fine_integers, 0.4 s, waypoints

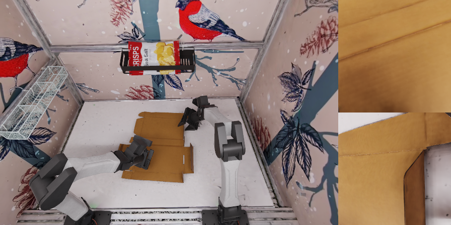R 461 -143 57, 32 58 -75, -9 -77 -63, 54. L 267 78 15, 55 -26 -79, -43 -90 1, 60. Camera -127 -76 887, 65 1 -76, 0 -100 -2
46082,-14270,5689,-24417,2573,-3570,5449,26682,7793,1531,27758,-6191,9397,6002

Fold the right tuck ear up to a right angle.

52022,-17237,6171,-24226,2764,-4526,5419,26093,8288,953,27926,-6372,8983,5983
